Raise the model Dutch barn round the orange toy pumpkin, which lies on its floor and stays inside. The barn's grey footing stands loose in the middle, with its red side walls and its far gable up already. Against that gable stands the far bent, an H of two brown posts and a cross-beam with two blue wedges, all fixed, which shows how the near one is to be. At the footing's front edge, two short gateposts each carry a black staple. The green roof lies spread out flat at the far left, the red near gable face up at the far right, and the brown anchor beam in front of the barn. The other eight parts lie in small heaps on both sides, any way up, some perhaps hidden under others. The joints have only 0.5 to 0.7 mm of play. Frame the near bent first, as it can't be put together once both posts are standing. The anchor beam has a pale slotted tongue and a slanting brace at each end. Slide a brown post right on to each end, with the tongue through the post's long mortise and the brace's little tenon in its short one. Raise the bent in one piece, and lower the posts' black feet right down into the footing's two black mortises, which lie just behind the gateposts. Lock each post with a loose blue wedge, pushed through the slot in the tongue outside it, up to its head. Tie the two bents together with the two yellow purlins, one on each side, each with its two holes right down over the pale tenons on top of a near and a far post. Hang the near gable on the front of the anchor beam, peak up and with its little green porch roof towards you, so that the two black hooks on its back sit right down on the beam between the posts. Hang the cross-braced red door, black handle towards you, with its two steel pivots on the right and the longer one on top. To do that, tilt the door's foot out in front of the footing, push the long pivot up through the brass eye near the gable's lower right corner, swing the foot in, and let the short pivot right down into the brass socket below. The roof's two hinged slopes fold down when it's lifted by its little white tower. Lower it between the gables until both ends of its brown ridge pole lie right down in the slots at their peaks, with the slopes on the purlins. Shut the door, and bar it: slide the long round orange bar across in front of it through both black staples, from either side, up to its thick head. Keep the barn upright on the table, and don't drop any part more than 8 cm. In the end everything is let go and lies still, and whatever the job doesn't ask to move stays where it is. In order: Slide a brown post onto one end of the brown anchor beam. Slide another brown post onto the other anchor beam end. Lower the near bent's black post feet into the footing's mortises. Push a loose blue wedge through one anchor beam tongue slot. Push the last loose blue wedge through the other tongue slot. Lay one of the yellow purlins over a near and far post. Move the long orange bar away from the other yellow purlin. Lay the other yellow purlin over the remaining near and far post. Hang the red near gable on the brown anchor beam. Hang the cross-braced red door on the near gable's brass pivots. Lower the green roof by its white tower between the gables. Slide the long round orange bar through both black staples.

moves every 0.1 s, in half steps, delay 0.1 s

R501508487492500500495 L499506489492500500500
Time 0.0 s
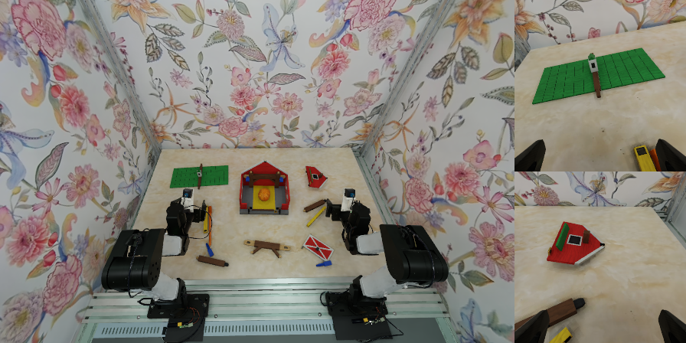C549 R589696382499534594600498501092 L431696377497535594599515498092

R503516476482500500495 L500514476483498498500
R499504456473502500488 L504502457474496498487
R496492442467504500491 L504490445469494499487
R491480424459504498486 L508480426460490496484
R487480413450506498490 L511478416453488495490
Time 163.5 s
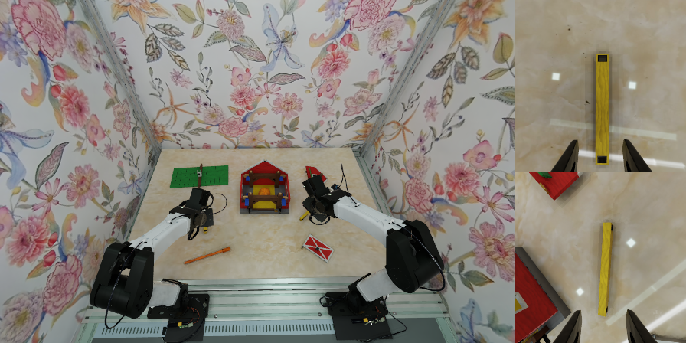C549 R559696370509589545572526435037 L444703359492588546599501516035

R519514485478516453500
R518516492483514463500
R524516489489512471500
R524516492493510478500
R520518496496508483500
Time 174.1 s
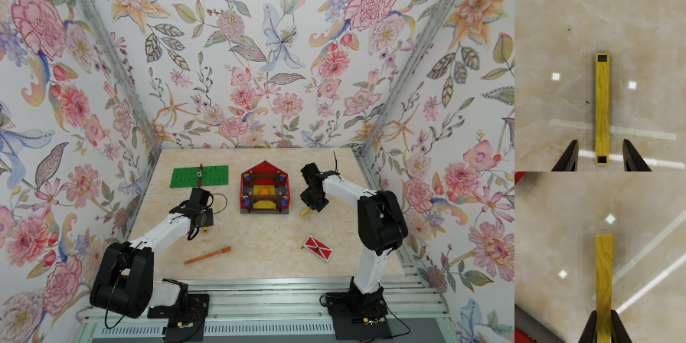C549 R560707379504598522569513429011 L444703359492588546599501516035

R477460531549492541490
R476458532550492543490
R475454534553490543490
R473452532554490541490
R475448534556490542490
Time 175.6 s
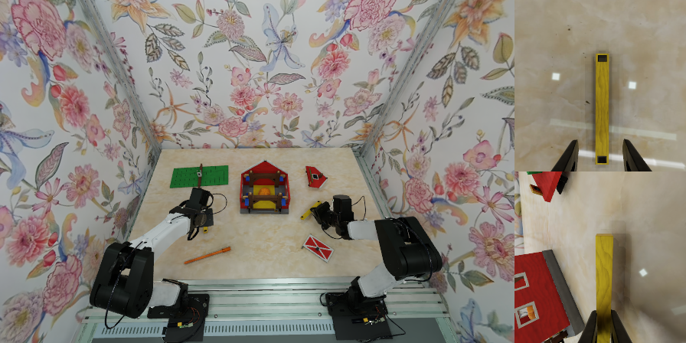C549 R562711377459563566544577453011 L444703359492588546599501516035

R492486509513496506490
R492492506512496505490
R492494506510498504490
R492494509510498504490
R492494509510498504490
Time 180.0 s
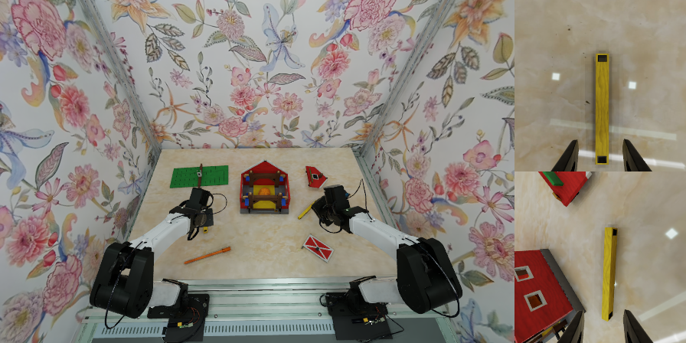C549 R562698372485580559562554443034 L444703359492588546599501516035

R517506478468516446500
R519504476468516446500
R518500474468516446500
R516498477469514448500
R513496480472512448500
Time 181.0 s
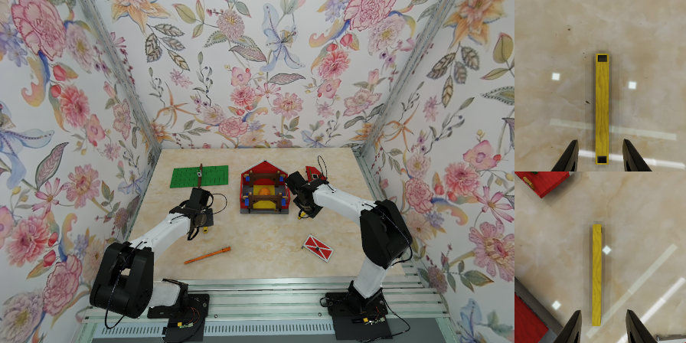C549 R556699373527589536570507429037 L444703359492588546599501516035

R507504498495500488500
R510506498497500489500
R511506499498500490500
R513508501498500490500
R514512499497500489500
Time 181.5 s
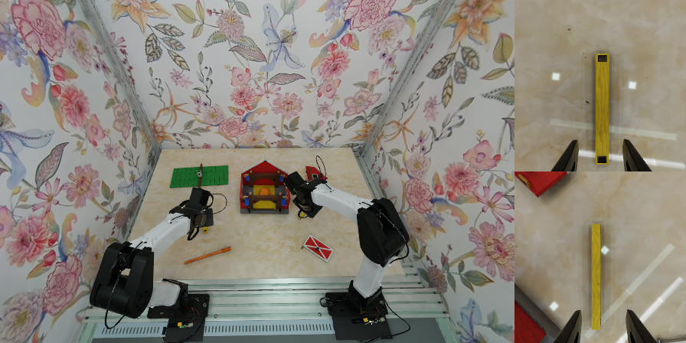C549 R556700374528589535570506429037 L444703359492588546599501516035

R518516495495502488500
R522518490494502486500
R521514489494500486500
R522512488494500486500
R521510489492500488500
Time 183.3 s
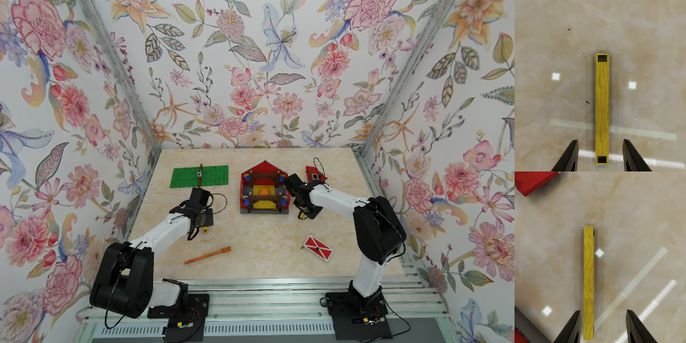C549 R558702373532588534570501429037 L444703359492588546599501516035

R490478505478496521500
R482470508473496530500
R481468509473494532496
R482472508472494531500
R482480508475494528500
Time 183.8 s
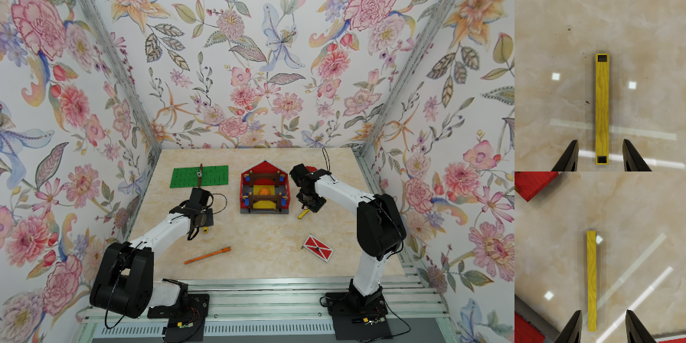C549 R559698376524594523570500428036 L444703359492588546599501516035

R482486511479496527500
R482498511486496522500
R483504509491498516500
R482504508496498513500
R483502509499498510500
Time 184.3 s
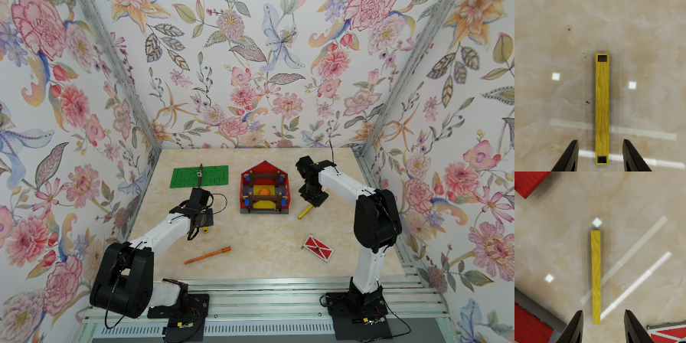C549 R560698378515598513570499429034 L444703359492588546599501516035

R484500512502500510500
R485502513502500510500
R486506512502500510500
R488506511502500510500
R488508508502500510500
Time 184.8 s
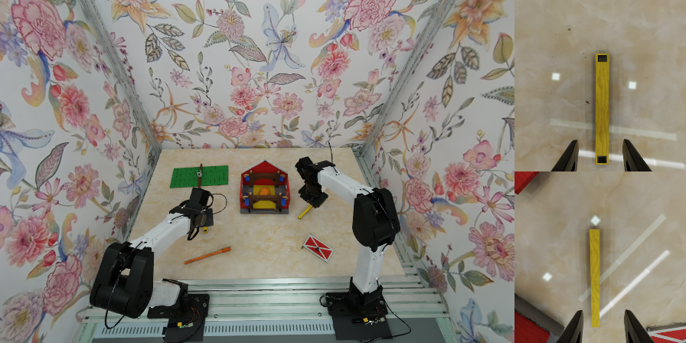C549 R560699378515598512570498429034 L444703359492588546599501516035

R488506505500500508500
R486506504500500508500
R486502504500500508500
R486502504500500508500
R486502504500500508500
R486502504500500508500
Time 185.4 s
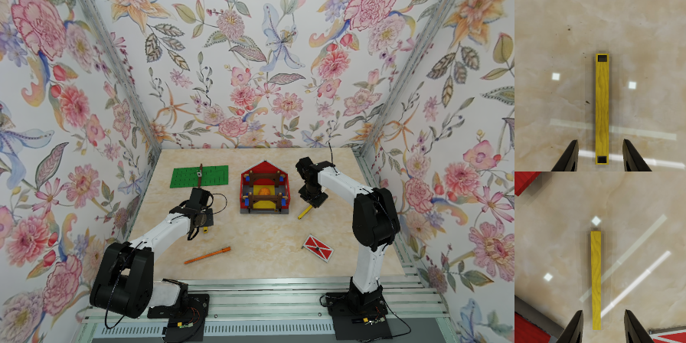C549 R560700379515598512570498429034 L444703359492588546599501516035

R489502503502500507500
R492502503
R496502502
hold
hold
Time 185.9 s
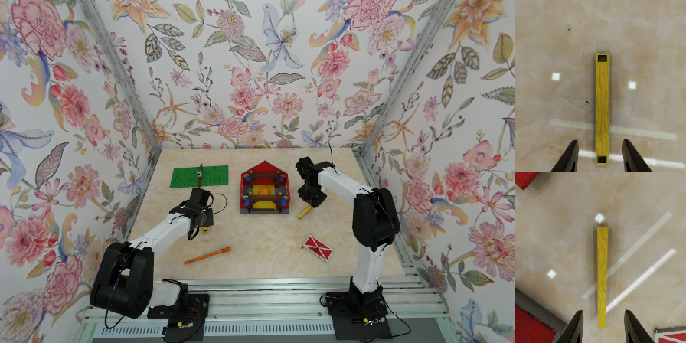C549 R558701379511599513570501429034 L444703359492588546599501516035

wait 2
R500508506
R499518513504502501500
R501530511
R503536508
R502534507
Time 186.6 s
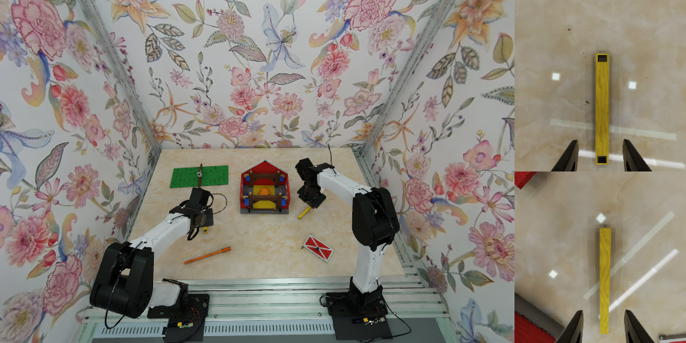C549 R558704379511599513570502429034 L444703359492588546599501516035

R502528507501502499500
R500524508
R502520507
R503518506
R504516504
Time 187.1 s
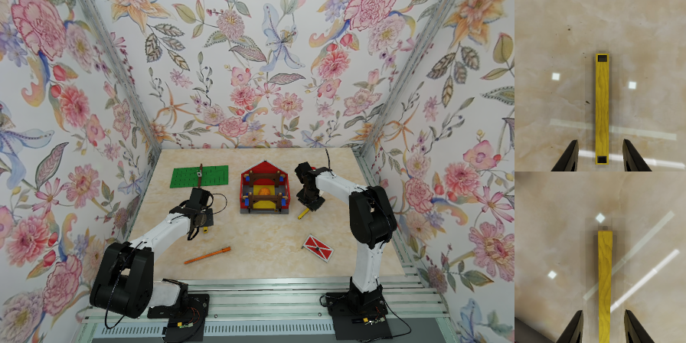C549 R558709380511599513570502429034 L444703359492588546599501516035

R504516504
R504516504
R503516503499500499500
R504516501
R504510501
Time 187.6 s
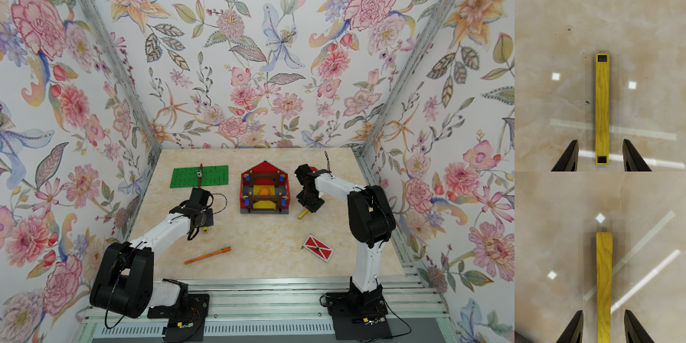C549 R559712380511599513570502428034 L444703359492588546599501516035

R503506500
hold
hold
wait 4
R503502500499500499466
R503502500499500499466
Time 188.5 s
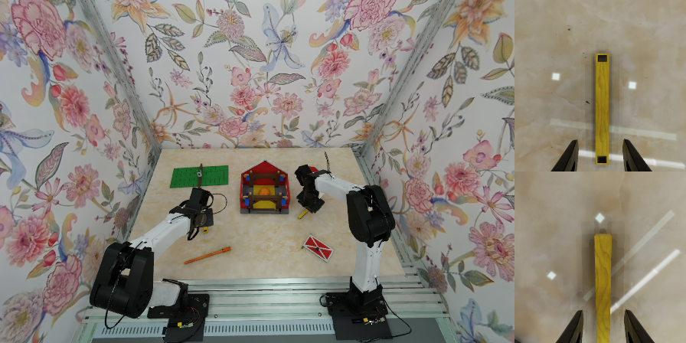C549 R559713380511599513570501428024 L444703359492588546599501516035

R501500501500500500487
R501500501500500500491
R501500501501500499491
R501500501500500500491
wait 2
R501500499
hold
R499480504503500500491
R496462510507500501491
R495452512507500501491
R494442513509500502491
R491440513512498508491
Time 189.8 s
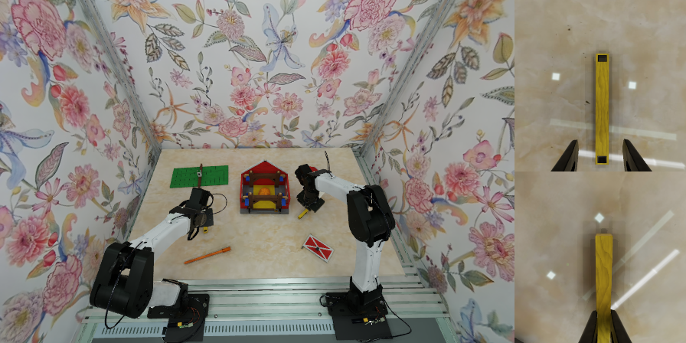C549 R559712380511599513570501428010 L444703359492588546599501516035

R491444510516498512491
R484442518528498523491
R479442524537496531491
R477448528544496537491
R475452534549494541491
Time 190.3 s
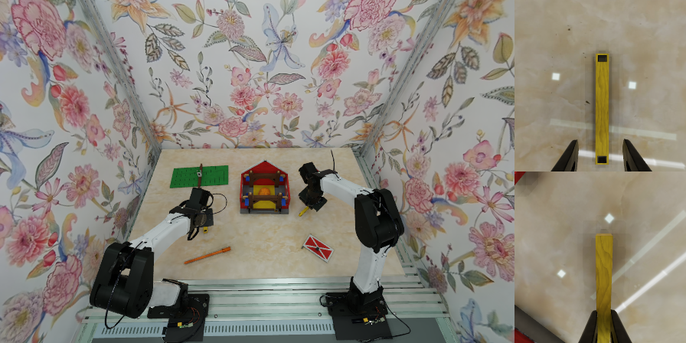C549 R559707380504598520569512429010 L444703359492588546599501516035

R475456531552494544491
R473452532553492543491
R472448534555492544491
R471442538557492544491
R472438537559492545491
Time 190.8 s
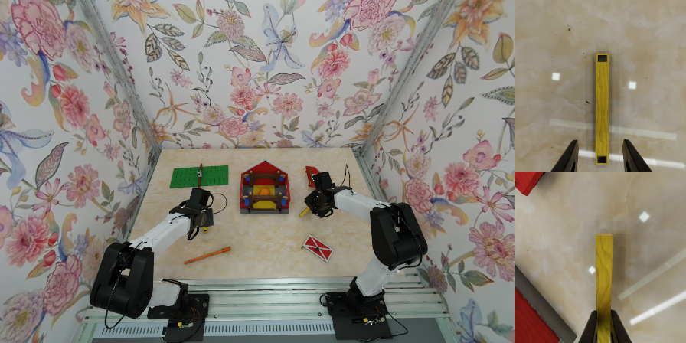C549 R560708379484590540564540434010 L444703359492588546599501516035

R472434537559492545491
R473430535559490545491
R475428537560490544491
R479442529553492540491
R481458524547494537491
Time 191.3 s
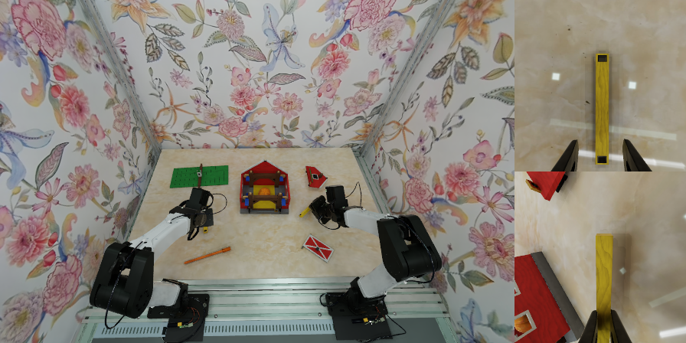C549 R561708379467575558553565446010 L444703359492588546599501516035

R484468521538496529491
R487476518531498523491
R485472519525498517491
R487474518520498513491
R488478516516498509491
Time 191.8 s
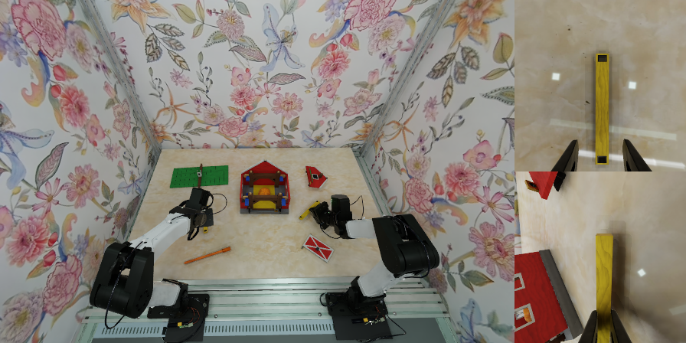C549 R561712378460564565545576453010 L444703359492588546599501516035

R489480515512498508491
R489484512510498507491
R489486512512498508490
R489488512512498508490
R489490509510498507490
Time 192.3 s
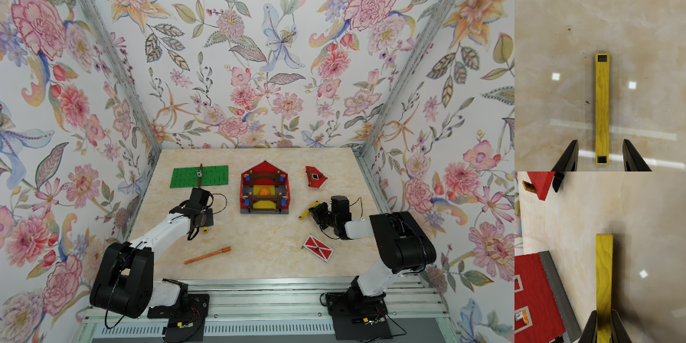C549 R561713378459563566545577455011 L444703359492588546599501516035

R490494505507498507490
R493498502503498506490
R492498500
R493498499
R493498499
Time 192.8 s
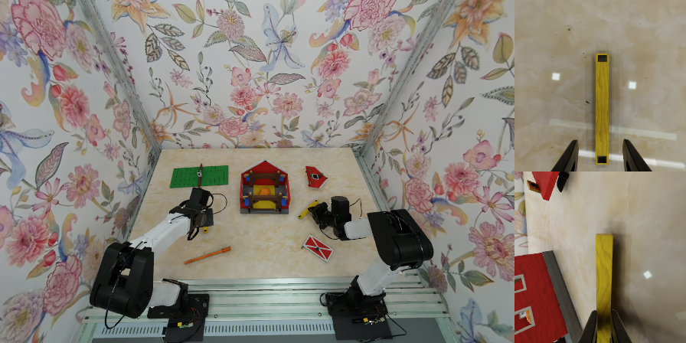C549 R560713379458560568543579457011 L444703359492588546599501516035

R494498497
R494498497
R494498497
R494498497
R496498499
R496498499
hold
R499498499501500501506
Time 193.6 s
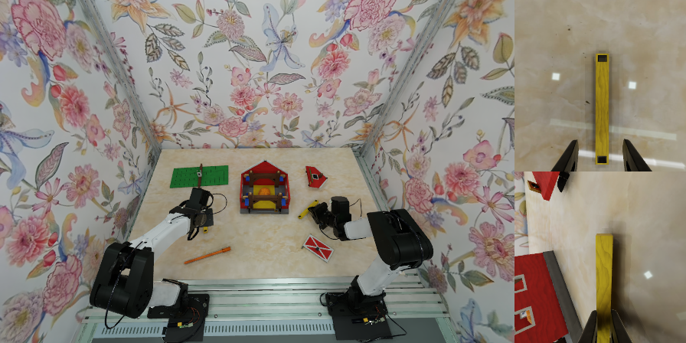C549 R560713379458560568543579457011 L444703359492588546599501516035

hold
hold
hold
hold
R499500501500498500514
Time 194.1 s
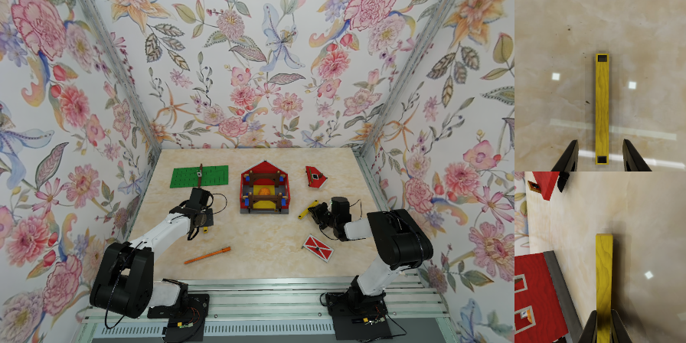C549 R560713379457560568543580457011 L444703359492588546599501516035

hold
R499492501
R499486501503500500492
R501488496501498499492
R502486491501498499495
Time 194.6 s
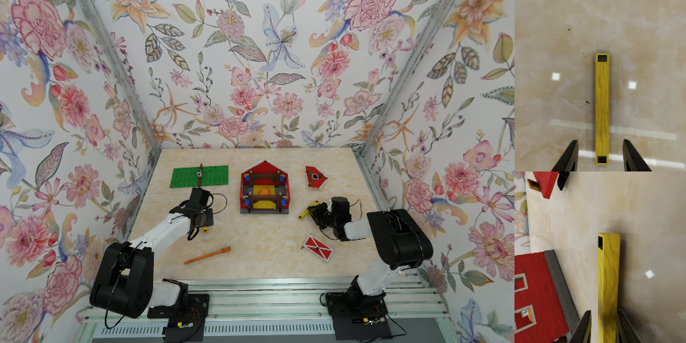C549 R560713379457560568542580457019 L444703359492588546599501516035

R509480481499498499500
R513478468496498496500
R521454471495500493500
R526436475497502492500
R524430479496504480500
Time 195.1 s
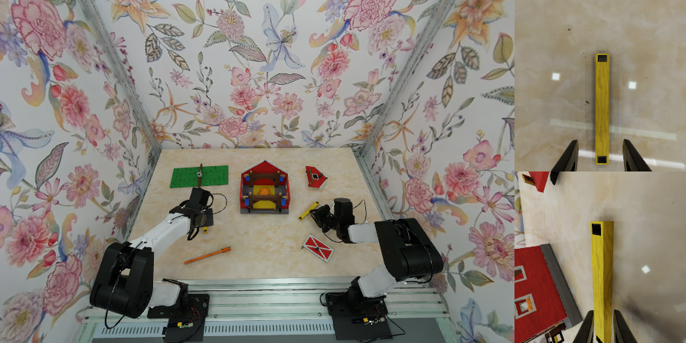C549 R562710373457563565542577453016 L444703359492588546599501516035

R522434482491506471500
R517456493487510458509
R512478495480512450509
R512494495478514447512
R517496496476516446507
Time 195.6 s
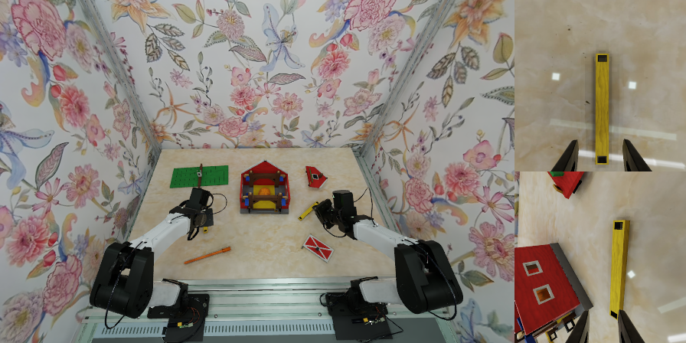C549 R562700371470573562552567447026 L444703359492588546599501516035

R517494496476516446508
R515490495478516447505
R515486492479514446505
R517486491479514446500
R517484491479514446500
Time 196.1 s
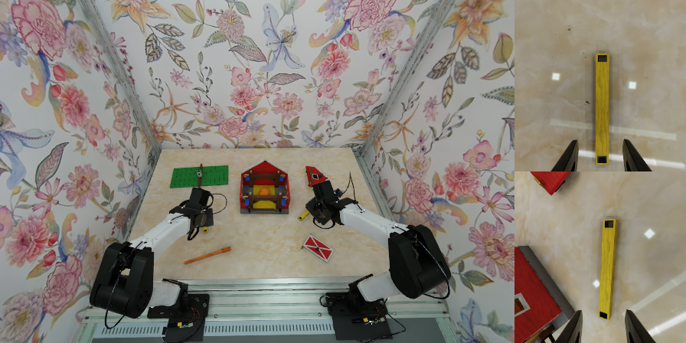C549 R559700371495587550567540437036 L444703359492588546599501516035

R517482491479516446500
R514480494479514449500
R511478497480512450500
R507482504487510458500
R505486507491508465500
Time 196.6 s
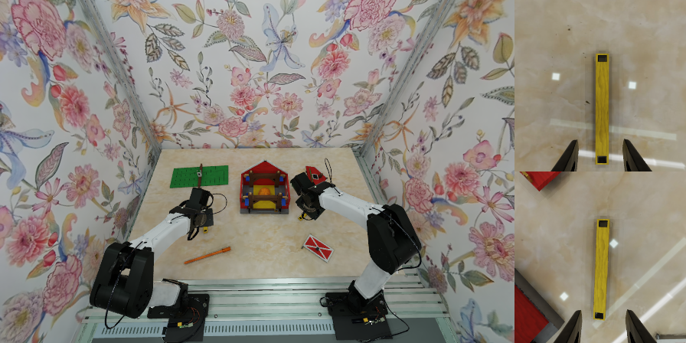C549 R556699372520591536571512430037 L444703359492588546599501516035

R509488502496506475500
R507490507500502482500
R508490510504502487500
R504488514507500490500
R505490515507500493500
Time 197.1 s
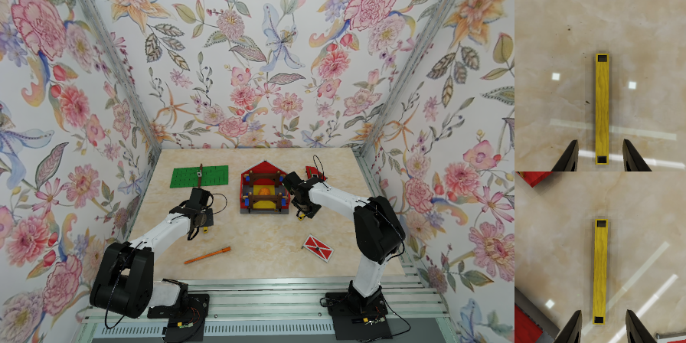C549 R555701373529590531570502429037 L444703359492588546599501516035

R507492517507500493500
R508494515507500493500
R509500514505500491500
R512500511505500491500
R515500508504500490500
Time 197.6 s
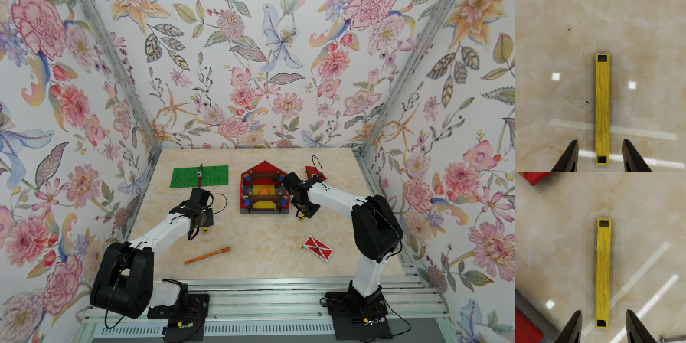C549 R555702374529590532570503429037 L444703359492588546599501516035

R516498506504500490500
R514496505504500490500
R514496505504500490500
R514496505504500490500
R514494505502500489500
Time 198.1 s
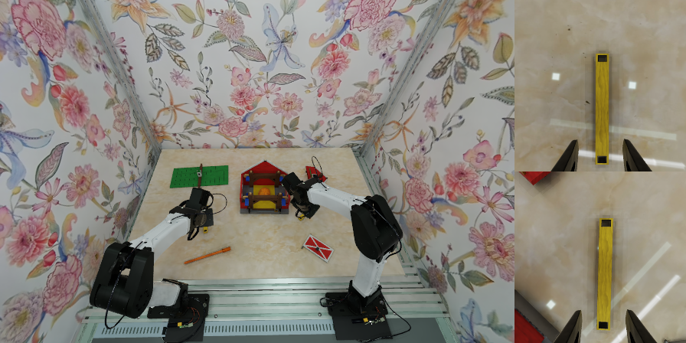C549 R555703374529590532570503429037 L444703359492588546599501516035

R513496504502500491500
R509496502501500493500
R504496501
R503496500
hold
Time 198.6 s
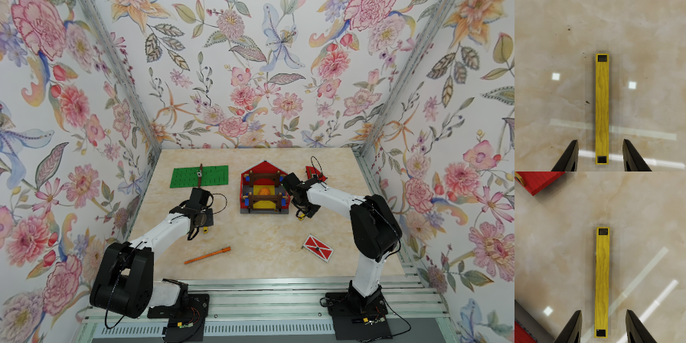C549 R556702375533588534570502429037 L444703359492588546599501516035

hold
hold
hold
hold
hold
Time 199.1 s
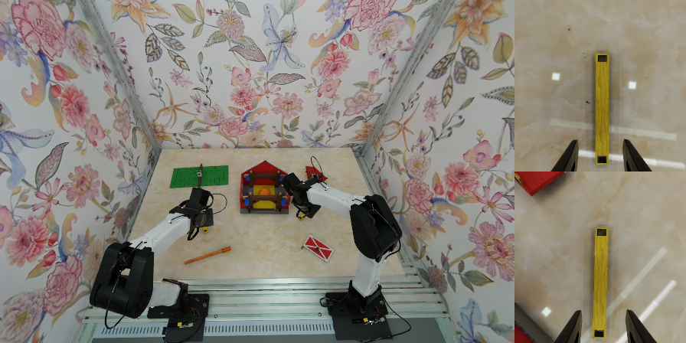C549 R557702374533588533570501429037 L444703359492588546599501516035

R496498502
R499508510503502503500 L499506510503500497500
R504518517504506504500 L500514518506500497500
R504530517504506504500 L500526521506500497500
R505536515503508503500 L501538517
R505536510503506503500 L499542510
R507538504 L499536507499502499500
R509534502500504503500 L497530506
